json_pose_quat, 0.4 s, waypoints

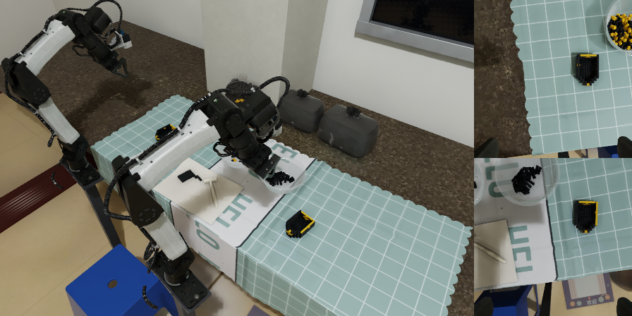R 277 -351 311, 45 0 -89, 0 -100 0, 94. L 274 356 310, 46 -1 -89, 1 -100 2, 94. Camera -197 -759 921, 51 52 -69, 71 -70 0
{"right": {"position": [0.277, -0.351, 0.311], "rotation": [0.002, -0.972, 0.001, -0.234], "gripper": 0.094}, "left": {"position": [0.274, 0.356, 0.310], "rotation": [0.009, 0.972, 0.010, 0.235], "gripper": 0.094}}

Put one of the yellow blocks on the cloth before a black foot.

{"right": {"position": [0.306, -0.328, 0.292], "rotation": [0.031, -0.978, -0.017, -0.204], "gripper": 0.055}}
